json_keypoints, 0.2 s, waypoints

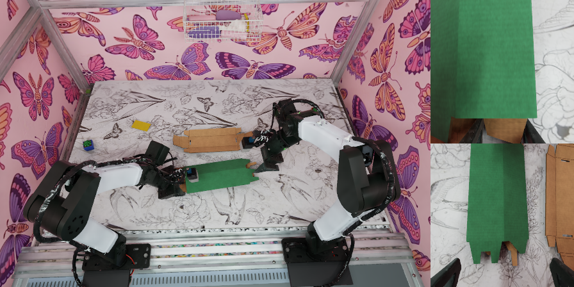R 282 -139 105, 1 58 -82, 99 11 9, 91. L 219 115 15, 8 -51 -86, -99 -10 -4, 40. Camera -156 9 877, 54 -2 -84, -4 -100 0
{"right": {"points": [280.9, -207.9, 202.5, 227.1, -144.7, 99.5, 337.2, -132.3, 109.7]}, "left": {"points": [209.3, 176.4, 117.6, 189.7, 112.3, 13.8, 249.1, 118.2, 16.1]}}

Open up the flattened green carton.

{"right": {"points": [281.1, -207.6, 202.3, 227.2, -144.5, 99.3, 337.3, -132.5, 109.1]}, "left": {"points": [208.6, 177.6, 117.0, 194.3, 116.3, 11.9, 243.7, 121.7, 13.8]}}
